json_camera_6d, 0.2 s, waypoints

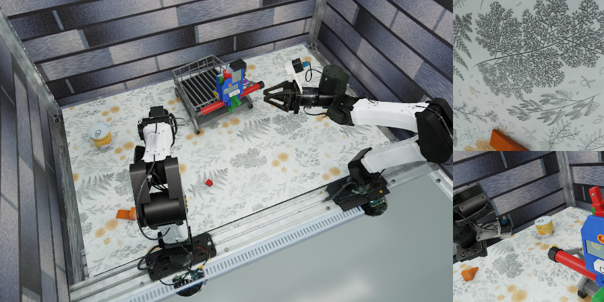R 122 -164 973, -100 -4 4, 5 -60 80, 38. L -253 64 1009, -47 50 73, 88 17 44, 0. Camera 955, 0 -59 -81
{"right": {"position": [0.122, -0.164, 0.973], "rotation": [0.009, -0.801, -0.599, 0.051, -0.597, 0.800], "gripper": 0.038}, "left": {"position": [-0.253, 0.064, 1.009], "rotation": [-0.095, -0.847, 0.523, 0.879, 0.175, 0.444], "gripper": 0.000}}

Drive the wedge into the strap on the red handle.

{"right": {"position": [0.124, -0.175, 0.944], "rotation": [0.060, -0.921, -0.384, 0.058, -0.381, 0.923], "gripper": 0.039}, "left": {"position": [-0.264, 0.095, 0.986], "rotation": [0.005, -0.729, 0.685, 0.947, 0.223, 0.230], "gripper": 0.000}}
